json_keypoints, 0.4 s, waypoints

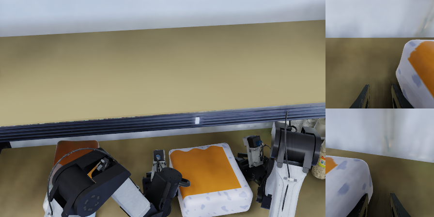R 431 -328 45, 90 38 -21, 37 -93 -8, 34. L 404 -79 39, 95 -11 -31, -10 -99 5, 33. Camera -351 -3 868, 79 -9 -61, -12 -99 -1
{"right": {"points": [323.1, -373.4, 69.3, 421.5, -303.2, 46.7, 441.4, -352.8, 42.7]}, "left": {"points": [290.3, -66.1, 75.5, 401.2, -105.2, 40.1, 406.3, -52.9, 37.3]}}

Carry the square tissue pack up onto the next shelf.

{"right": {"points": [309.4, -358.3, 81.8, 399.1, -276.3, 63.4, 424.6, -322.7, 58.4]}, "left": {"points": [274.1, -75.9, 97.0, 382.1, -125.7, 66.6, 391.4, -74.6, 60.5]}}
